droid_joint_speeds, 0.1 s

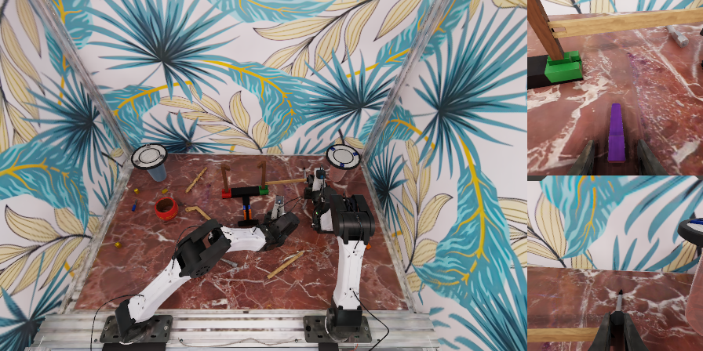R joints 0 131 54 72 -7 0, 548 -286 81, 99 12 -9, 12 -99 -1, 13. L joints -58 146 100 5 -44 -31, 417 -138 12, 87 -8 -48, -10 -99 -1, 38. Camera -110 -60 911, 63 -2 -78, 0 -100 2

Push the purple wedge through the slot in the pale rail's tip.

[0.01, 0.01, 0.00, 0.01, 0.01, 0.00, 1.00, 0.00, 0.00, 0.00, 0.00, 0.00, 0.00, 0.58]
